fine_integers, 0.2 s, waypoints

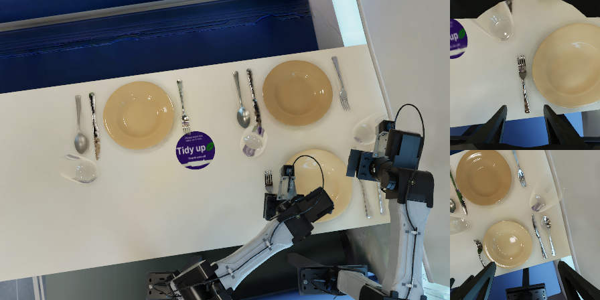R 324 -285 224, 32 -6 -95, -17 -99 0, 92. L 237 -63 123, 31 3 -95, -7 -100 -5, 59. Camera 188 97 1196, 18 -1 -98, -3 -100 0
32410,-28488,22373,30571,-2573,5057,9220,23705,-6259,12254,-30615,1174,-4854,5901

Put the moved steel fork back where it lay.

32411,-28488,22373,30569,-2575,5068,9220,24964,-7740,18901,-30958,5250,-4841,8468
